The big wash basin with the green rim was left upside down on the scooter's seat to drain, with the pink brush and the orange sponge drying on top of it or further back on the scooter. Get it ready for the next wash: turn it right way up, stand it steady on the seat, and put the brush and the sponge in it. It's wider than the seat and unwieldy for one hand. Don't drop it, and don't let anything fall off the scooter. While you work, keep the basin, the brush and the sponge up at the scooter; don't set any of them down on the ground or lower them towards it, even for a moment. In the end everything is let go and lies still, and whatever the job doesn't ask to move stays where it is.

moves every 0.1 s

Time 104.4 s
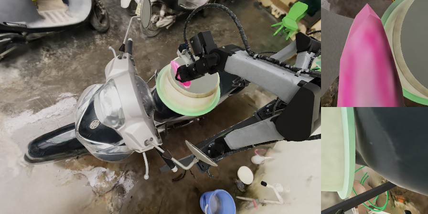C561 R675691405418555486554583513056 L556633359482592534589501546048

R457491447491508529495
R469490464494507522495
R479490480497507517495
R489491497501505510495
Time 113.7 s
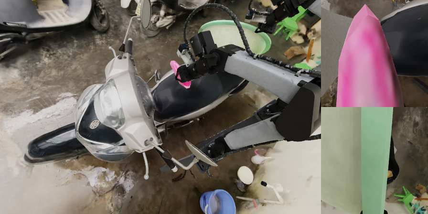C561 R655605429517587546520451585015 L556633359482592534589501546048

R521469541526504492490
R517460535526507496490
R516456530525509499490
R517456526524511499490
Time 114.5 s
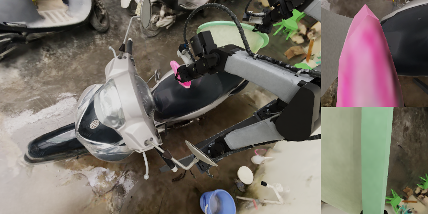C561 R655606435517583553514445583015 L556633359482592534589501546048

R519460518520512498490
R517463515518510498490
R514468511515508497490
R512477508511506497490
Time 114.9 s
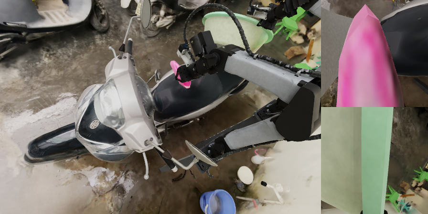C561 R657599438518577561520436574015 L556633359482592534589501546048

R509487505507505496490
R507496504503503495490
R506501502501502495490
R503502501500501496490
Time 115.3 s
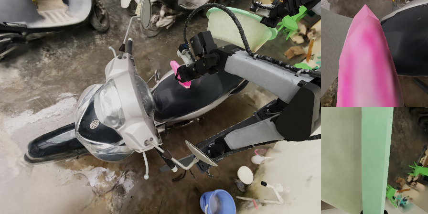C561 R659595439522573564522432570015 L556633359482592534589501546048

R501503500
R500504500
R500504500
R500504500
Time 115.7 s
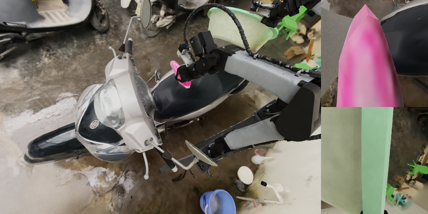C561 R660595439523573565521431570015 L556633359482592534589501546048

R500504500
R504508497
R508511495
R515518489498498499490
R521523483499497499490
R527522478499497500490
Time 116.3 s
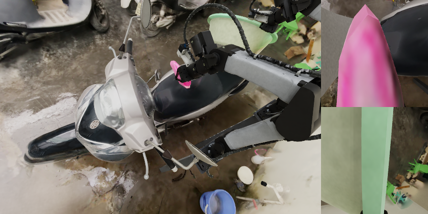C561 R664602436525574563519433571015 L556633359482592534589501546048

R526519478501496502490
R518517484502496504490
R509518489503495505490
R498521494504494506490
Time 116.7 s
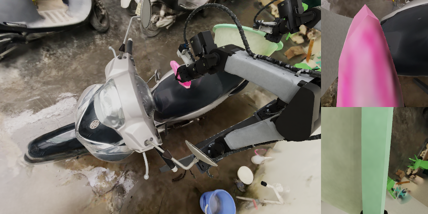C561 R674608429528573562518432572015 L556633359482592534589501546048

R491524496504494506490
R484525486508494504490
R480526475512495502490
R477526465517495500490
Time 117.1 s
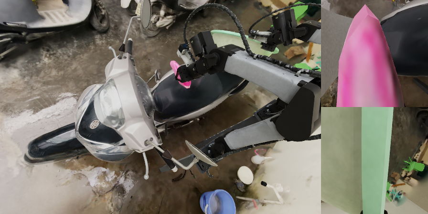C561 R672616423526568568513428568015 L556633359482592534589501546048

R478528462519497500490
R482530465520499500490
R485531467521501501490
R488532469522502501490
